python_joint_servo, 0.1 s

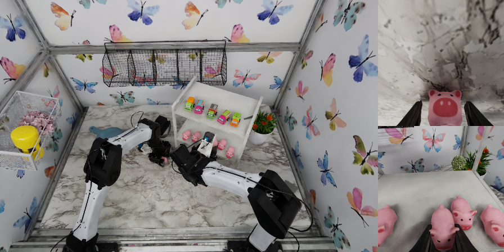R joints 48 94 60 -23 70 54, 347 -161 186, 81 -51 -30, -53 -85 2, 26. L joints -29 136 110 -62 14 -99, 386 52 17, -9 -22 -97, 94 -35 0, 53. Camera -122 -61 893, 63 -1 -77, -1 -100 0
right.servo_j([0.840, 1.635, 1.042, -0.404, 1.218, 0.947])
right.gripper.move(0.026)
left.servo_j([-0.502, 2.372, 1.912, -1.077, 0.245, -1.720])
left.gripper.move(0.053)

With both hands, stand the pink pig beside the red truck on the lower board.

right.servo_j([0.842, 1.629, 1.036, -0.390, 1.198, 0.941])
right.gripper.move(0.022)
